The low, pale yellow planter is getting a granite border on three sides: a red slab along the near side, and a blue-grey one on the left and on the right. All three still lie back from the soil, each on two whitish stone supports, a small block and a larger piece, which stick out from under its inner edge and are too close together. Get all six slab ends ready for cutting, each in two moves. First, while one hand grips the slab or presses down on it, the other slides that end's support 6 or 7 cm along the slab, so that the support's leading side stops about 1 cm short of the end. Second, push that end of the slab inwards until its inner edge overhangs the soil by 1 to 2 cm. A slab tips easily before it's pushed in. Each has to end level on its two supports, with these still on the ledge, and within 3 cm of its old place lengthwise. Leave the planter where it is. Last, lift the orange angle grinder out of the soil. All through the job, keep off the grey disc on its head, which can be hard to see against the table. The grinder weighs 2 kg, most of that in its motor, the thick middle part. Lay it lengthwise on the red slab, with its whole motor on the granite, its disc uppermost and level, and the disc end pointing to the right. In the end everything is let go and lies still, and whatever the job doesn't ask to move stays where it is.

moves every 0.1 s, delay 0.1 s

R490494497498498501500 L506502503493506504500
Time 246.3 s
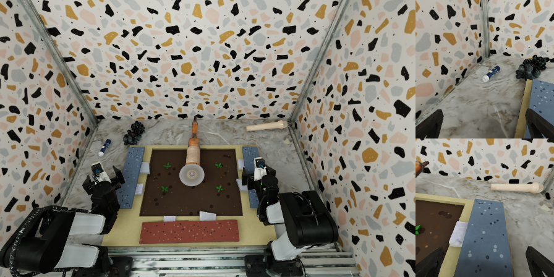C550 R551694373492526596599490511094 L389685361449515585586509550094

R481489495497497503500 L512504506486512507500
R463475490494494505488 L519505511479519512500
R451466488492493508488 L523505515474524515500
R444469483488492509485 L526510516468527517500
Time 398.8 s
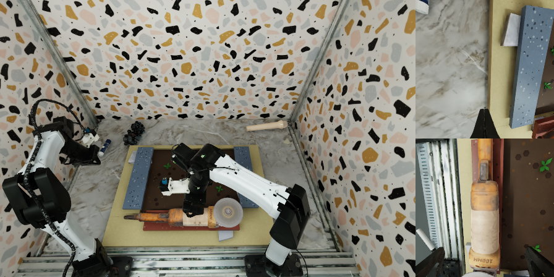C550 R484669321472595486499515599093 L386681369524595519597475501000

R500502501
hold
hold
hold
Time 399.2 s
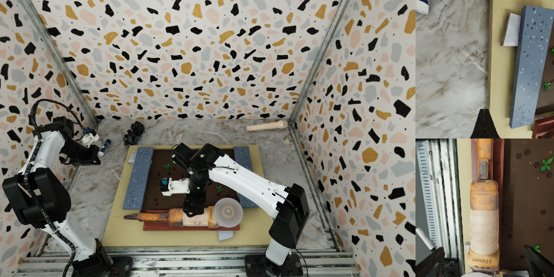C550 R484670321472595485498515599093 L386681369524595519597475501000

hold
hold
hold
hold
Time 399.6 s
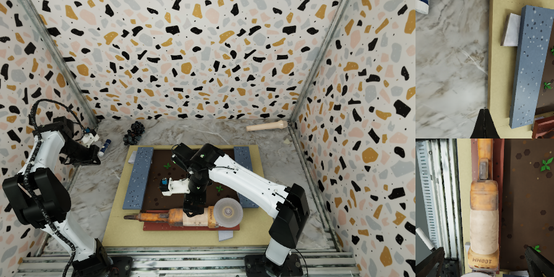C550 R484670321472595485498515599093 L386681369524595519597475501000

hold
hold
hold
hold
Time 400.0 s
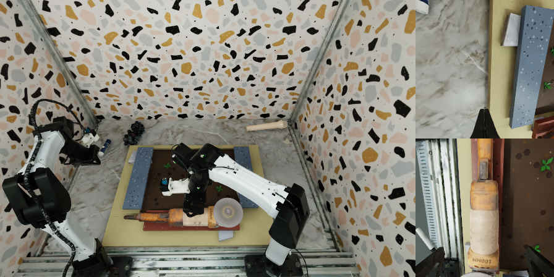C550 R484670321472595485498515599093 L386681369524595519597475501000

hold
hold
hold
hold
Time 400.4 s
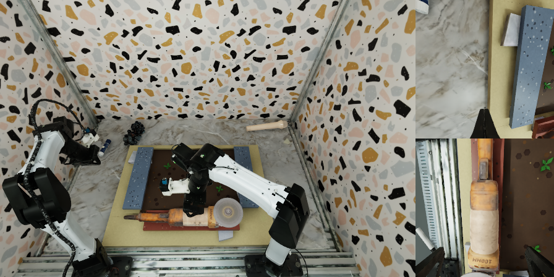C550 R484670321472595485498515599093 L386681369524595519597475501000

done
